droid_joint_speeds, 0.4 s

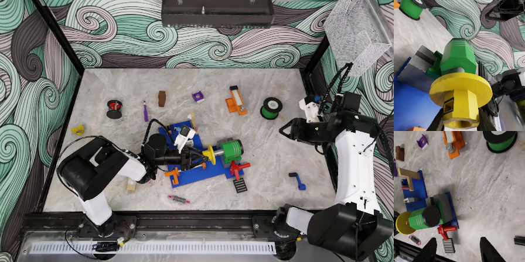R joints -19 74 70 -69 -31 -8, 270 -307 221, 42 41 -81, 0 -89 -45, 49. L joints -38 105 28 62 45 -35, 227 -32 113, 9 -98 -18, -69 -19 70, 36. Camera -90 0 890, 48 -1 -88, 0 -100 1

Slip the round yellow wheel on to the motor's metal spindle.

[0.00, 0.00, 0.00, 0.00, 0.00, 0.00, 0.47, 0.00, -0.01, 0.00, -0.01, 0.00, 0.00, 1.00]
